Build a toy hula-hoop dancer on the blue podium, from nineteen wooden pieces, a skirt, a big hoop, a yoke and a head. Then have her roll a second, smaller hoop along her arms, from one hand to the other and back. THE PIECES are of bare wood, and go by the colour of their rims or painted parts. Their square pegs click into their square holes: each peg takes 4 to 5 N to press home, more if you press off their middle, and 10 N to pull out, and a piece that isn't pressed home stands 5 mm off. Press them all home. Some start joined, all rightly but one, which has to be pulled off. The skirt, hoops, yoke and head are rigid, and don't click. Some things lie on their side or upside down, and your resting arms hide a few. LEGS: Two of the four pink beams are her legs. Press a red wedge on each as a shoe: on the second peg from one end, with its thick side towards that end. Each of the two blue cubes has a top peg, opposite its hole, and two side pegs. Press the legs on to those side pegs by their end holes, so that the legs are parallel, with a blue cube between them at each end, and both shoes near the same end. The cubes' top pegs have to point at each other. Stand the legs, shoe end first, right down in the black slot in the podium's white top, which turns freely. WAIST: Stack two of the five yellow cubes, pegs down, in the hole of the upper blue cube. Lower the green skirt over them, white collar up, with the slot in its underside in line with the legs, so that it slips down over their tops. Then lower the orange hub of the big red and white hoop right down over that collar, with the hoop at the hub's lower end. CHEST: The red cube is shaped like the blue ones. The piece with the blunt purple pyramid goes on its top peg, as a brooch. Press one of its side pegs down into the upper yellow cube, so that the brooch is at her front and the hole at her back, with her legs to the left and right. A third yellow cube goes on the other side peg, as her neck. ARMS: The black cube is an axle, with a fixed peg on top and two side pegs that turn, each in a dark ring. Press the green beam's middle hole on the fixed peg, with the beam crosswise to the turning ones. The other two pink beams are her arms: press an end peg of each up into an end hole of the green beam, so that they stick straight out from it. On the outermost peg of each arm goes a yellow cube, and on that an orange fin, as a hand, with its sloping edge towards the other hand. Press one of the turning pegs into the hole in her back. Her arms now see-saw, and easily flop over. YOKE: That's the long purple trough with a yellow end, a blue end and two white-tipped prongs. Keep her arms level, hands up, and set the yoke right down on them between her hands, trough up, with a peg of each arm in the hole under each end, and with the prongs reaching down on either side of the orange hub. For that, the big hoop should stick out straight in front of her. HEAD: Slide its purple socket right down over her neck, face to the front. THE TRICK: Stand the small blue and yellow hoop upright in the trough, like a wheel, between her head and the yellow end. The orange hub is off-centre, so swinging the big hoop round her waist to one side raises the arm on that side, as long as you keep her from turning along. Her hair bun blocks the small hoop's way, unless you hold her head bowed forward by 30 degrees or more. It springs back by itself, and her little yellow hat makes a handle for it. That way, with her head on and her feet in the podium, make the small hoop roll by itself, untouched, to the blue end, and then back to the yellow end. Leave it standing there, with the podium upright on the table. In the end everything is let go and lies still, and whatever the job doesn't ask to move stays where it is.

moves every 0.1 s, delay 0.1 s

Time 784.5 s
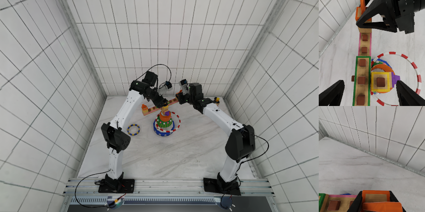C550 R530657410459547578589503545031 L503650385556576533546504411063

L471458483500501491500
L466450481502502487500
L463442478504503484500
L465441477507504482500
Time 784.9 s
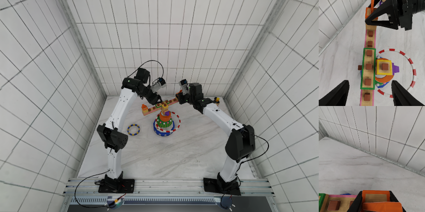C550 R530657410459547578589503545031 L494644385560573532549498413056

L470445477509505482500
L476459477508505484500
L481470481508506486500
L484479484508505487500
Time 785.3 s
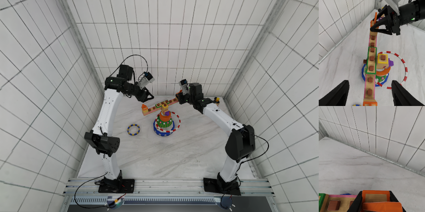C550 R530657410459547579589503545031 L482633381569562536550495413056

L485482486510505488500
L485484485511505489500
L485482486513505489500
L485484486514504490500
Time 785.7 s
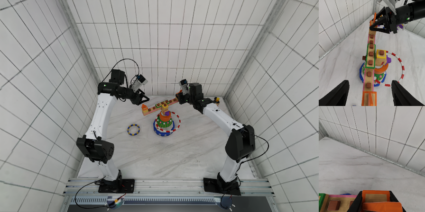C550 R530657410459547579589503545031 L476634378575555536549491413056

L485487486513504490500
L486490486513504491500
L486491487514505491500
L487494487514505492500
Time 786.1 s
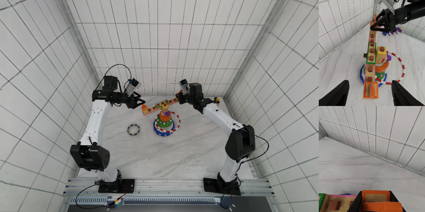C550 R530657410459547579589503545031 L471637375579547539549491413056

L487495487514504492500
L488497487514504493500
L488498487514504493500
L489500488514504494500
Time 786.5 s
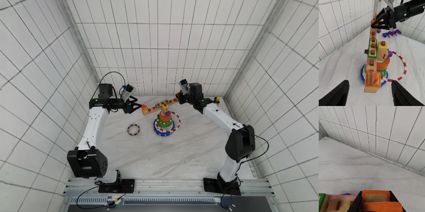C550 R530657410459547579589503545031 L466643373581540542549492413056

L489503488514504494500
L491505488513504494500
L493505489513504495500
L496498492512504496500
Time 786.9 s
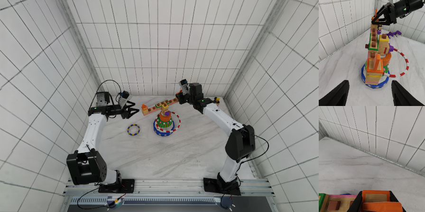C550 R530657410459547579589503545031 L462650370583534543548493413056

L500495494512504497500
L503494495511504498500
L504496494510504498500
L506495496508503498500
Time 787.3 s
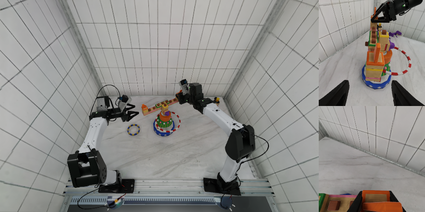C550 R530657410459547579589503545031 L461655370584530544547497412056

L508493497507503498500
L508491497506502498500
L509490497505502499500
L509490498505502499500
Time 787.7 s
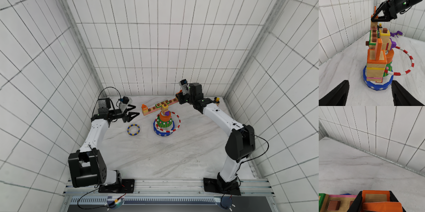C550 R530657410459547579589503545031 L462657371585529544547499412056

L508490498504501499500
L506492498504501499500
L503492498
L502491497
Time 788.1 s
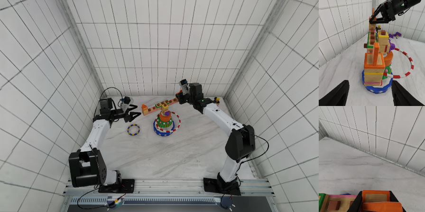C550 R530657410459547579589503545031 L464657371586527544545500411056

L501492497
L501492496
L501492496
L501493496
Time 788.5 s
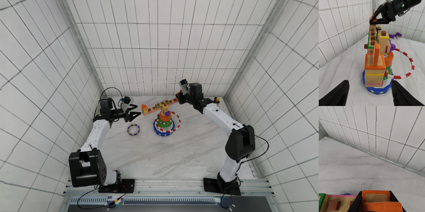C550 R530657410459547579589503545031 L464656371586526544546500411056

L501493496
L501493496
L501493496
L501493496
L501493496
L501494496
L501497498
hold
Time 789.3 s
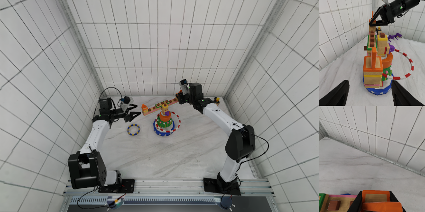C550 R530657410459547579589503545031 L464655371586526545546502411056

hold
hold
L507502502
L513503505500499500500
L511504505
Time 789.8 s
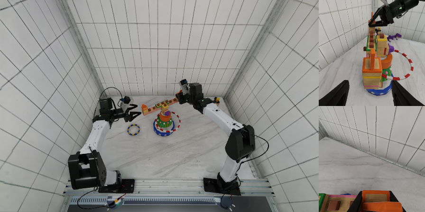C550 R530657410459547579589503545031 L466655370586525544545502411056

L509504508
L506502510501497501500
L508502509502497501500
L506503508
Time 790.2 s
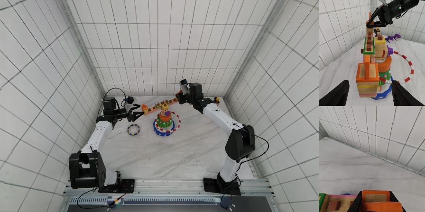C550 R530657410459547579589503545031 L470655371586525544545503411056

L504505509
L504504510
L503504508
L504506509
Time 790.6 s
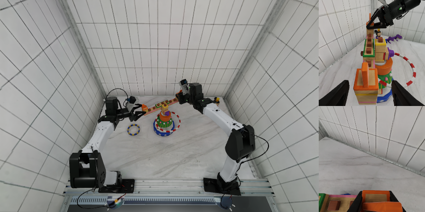C550 R530657410459547579589503545031 L472655372586525545545505411056

L504508509
L503509509
L501508508
L499508507
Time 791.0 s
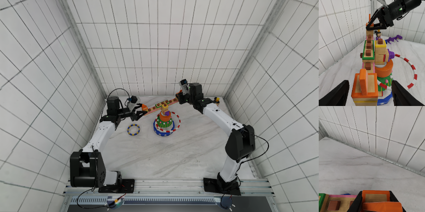C550 R530657410459547579589503545031 L473655373586524545545505411056

L499507506
L499507506
L499507505
L499507505
L499507505
L499507505
L499507505
L499507505
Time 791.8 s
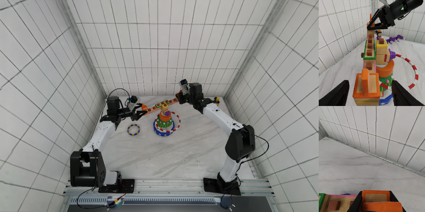C550 R530657410459547579589503545031 L473656373586525546546505411056

L499505503
L499502502
hold
hold
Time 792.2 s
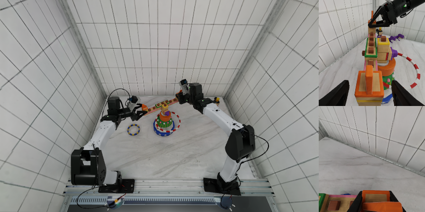C550 R530657410459547579589503545031 L473657374585525546547504412056

L499500501500500500460
L498499501500500500460
L498499501500500500463
L498499501500500500470
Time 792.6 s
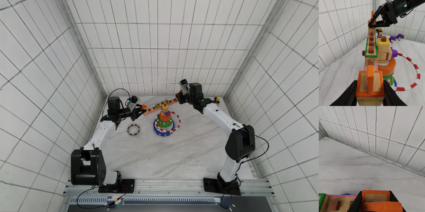C550 R530657410459547579589503545031 L473657374585525546547504412031

L499499501500500500470
L499499501500500500470
R499500500500500499540
R498500499500500499540
R502501496499500499536
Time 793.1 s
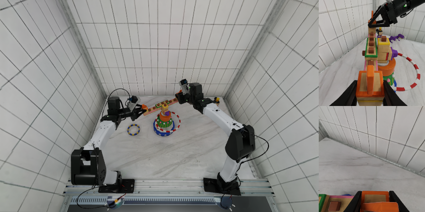C550 R529656411459545579589503545052 L473657374585526546547503412031

R507507490496500497505
R511512482495500496500
R513515476494499495500
R515521472492499495500
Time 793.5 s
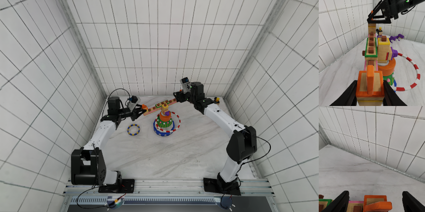C550 R530652411458540582590504544072 L473657374585526546547503412031

R517523473491500494500
R524528474489502494460
R529532476487504494460
R538539480483507494475
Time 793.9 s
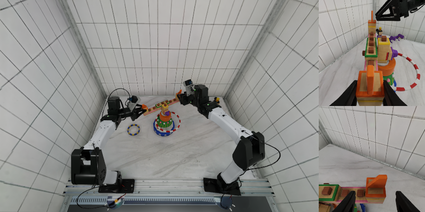C550 R534650403459539582590504543044 L473657374585526546547503412031

R543545484479509493500
R546552487474511493500
R547558488471512493500
R538554487474510493500
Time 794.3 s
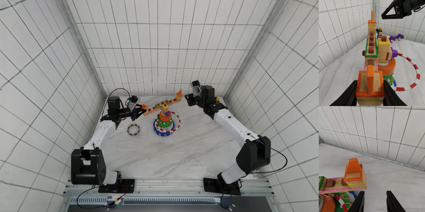C550 R546653402466545583594508534030 L473657374585526546547503412031

R538551489474511494500
R539550490473512494500
R537548492474511494500
R540554491472512494500
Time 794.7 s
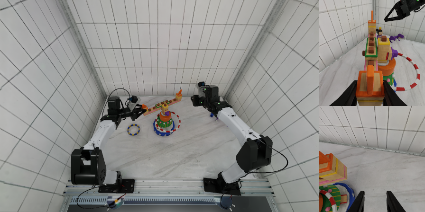C550 R557658402476555580597512521030 L473657374585526546547503412031

R541559488470512495500
R536556486472511495500
R539556485471512495500
R540555484470512496500
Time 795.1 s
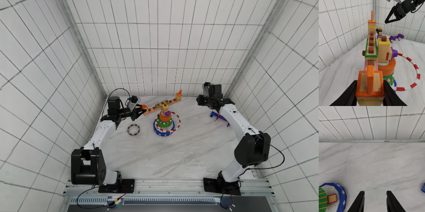C550 R568664404486566574599514506030 L473657374585526546547503412031

R535550484472511496500
R539552481471512497500
R539554478470512497500
R534550478472510498500
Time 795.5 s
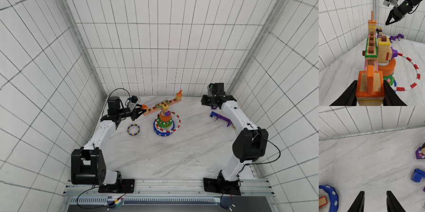C550 R578670405494575566598515492030 L473657374585526546547503412031

R538551477471512498500
R538551475469513499500
R533546476471511499500
R536548474470512499500
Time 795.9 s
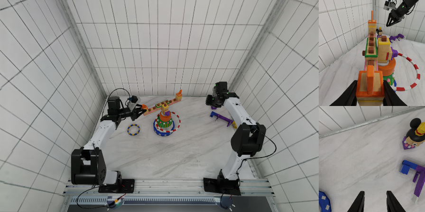C550 R589676407501582557596515476030 L473657374585526546547503412031

R537550470468512500500
R530545470471510500500
R533546469470511500500
R534546466468511501500
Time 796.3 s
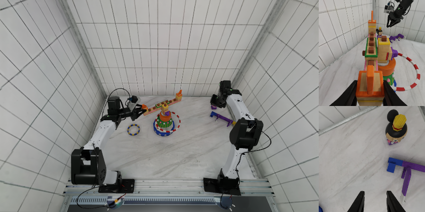C550 R600682407507589546592513462030 L473657374585526546546503412031

R535544469469512502500
R535545467468512502500
R527543465469509502500
R520539466470507503500
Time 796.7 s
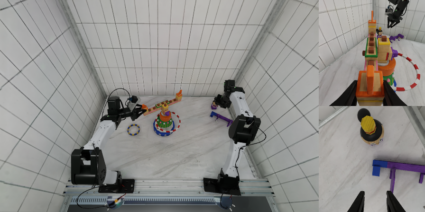C550 R612687409510593535585510448030 L473657374585526546546503411031

R513538466473504503500
R508538466474502503500
R504536464476501502500
R501535467478500502500
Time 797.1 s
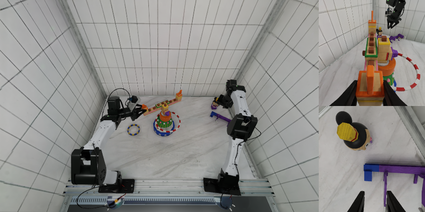C550 R617691410511595528581507442030 L473657374585526546546503411031

R500534467479499502500
R500535469480499502500
R500537470480499502500
R500536470480499502500
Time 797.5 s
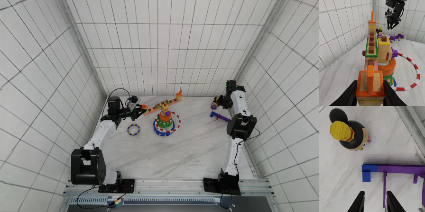C550 R617693410511596526581506442030 L473657374585526546546503411031

R501537470480498502500
R501538470481498502500
R500536470481498502500
R500534469481498501500
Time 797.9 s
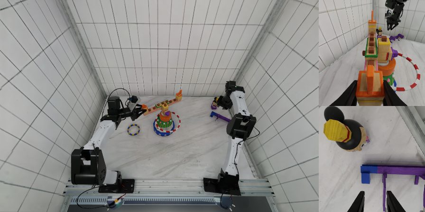C550 R618695410511596525581506441030 L473657374585526546546503411031

R499529470482498501500
R499529470482498501500
R498528469482498502500
R498528469482498502500
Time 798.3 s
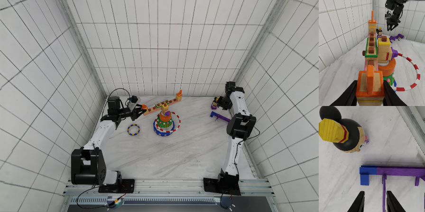C550 R618696410511596525581506441030 L473657374585526546546503411031

R498527468481498502500
R498527469482498502500
R498526468482498502500
R498526469482498502500
R498526468482498502500
R498526468482498502500
R498526468482498502500
R498525469482498502500
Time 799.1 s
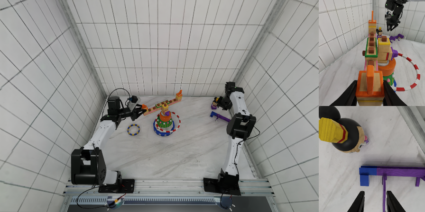C550 R618697410511596525581506441030 L473657374585526546546503411031

R498524469482498502500
R498524469482498502500
R498524469482498502500
R498524469482498502500
R498524469482498502500
R498523470483498502500
R498518472485498501500
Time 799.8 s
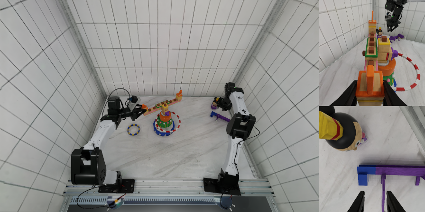C550 R618699409511597521580504441030 L473657374585526546546503411031

R498511477488498501500
R497507479490498501500
R496506480490498501500
R496506480490498501500
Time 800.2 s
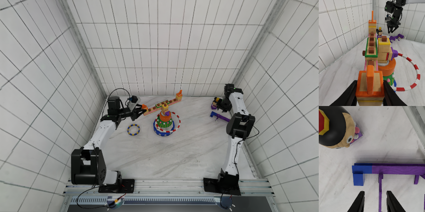C550 R619701407511598518581502441030 L473657374585526546546503411031

R496506480490498501500
R496506481491498501500
R496506482491498501500
R496506482491498502500
R496506481491498502500
R496506482491498502500
R496506482491498502500
R496506482491498502500
R496506482491498502500
R496505483492498502500
R496505483492498501500
R496505483492498502500
R496506482491499502500
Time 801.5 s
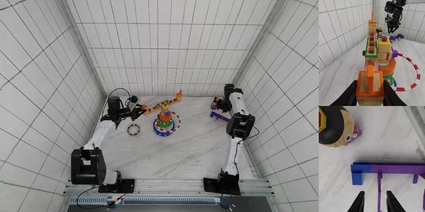C550 R619701407511598517581501441030 L473657374585526546546503411031

R497511482491498501500
R497516483491498501500
R498522484491498501500
R498523485491499501500
R499522487492499501500
R499520487493499501500
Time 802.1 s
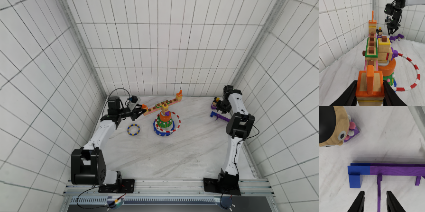C550 R619705407511598516581500441030 L473657374585526546546503411031

R498518485492499501500
R498517485492499501500
R498514486493498501500
R498514485492498501500
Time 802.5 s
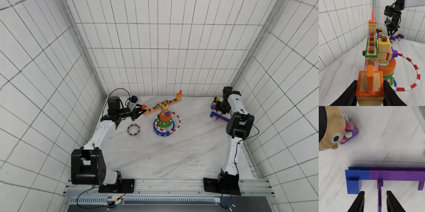C550 R619708407511598516581501441030 L473657374585526546546503411031

R497516484492498502500
R498516485492499502500
R497515484492499502500
R497513483492499502500
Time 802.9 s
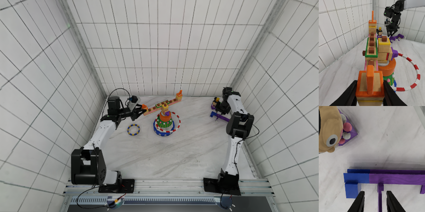C550 R619710408511598516581501441030 L473657374585526546546503411031

R496511483492498502500
R496509483492498502500
R496508483492498502500
R496508483492499502500
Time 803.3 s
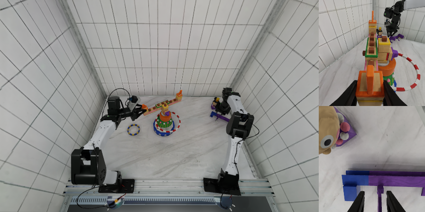C550 R619711408511598516581501441030 L473657374585526546546503411031

R496508483492499502500
R496508483492499502500
R496508483492499502500
R496508483492499502500
R496507484492499502500
R496505487494499501500
R497504491495499501500
R498503493497499501500
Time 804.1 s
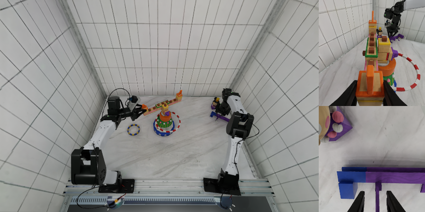C550 R619712405510599512581499441030 L473657374585526546546503411031

R498502495
R498501496
R499500497
R499500497
